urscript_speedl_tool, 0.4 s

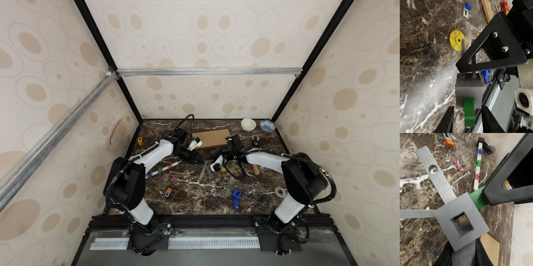R 56 688 357, -84 54 3, -43 -69 58, 21. L -1 658 330, 74 66 -12, 56 -71 -42, 34. Camera 799, 0 77 63, 100 0 0

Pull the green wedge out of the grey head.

speedl(in_tool([0.000, 0.000, 0.000, 0.00, 0.00, 0.00]), a=5) # right
rq_move(255) # right
speedl(in_tool([0.000, 0.000, -0.002, 0.00, 0.00, 0.00]), a=5) # left
rq_move(166) # left
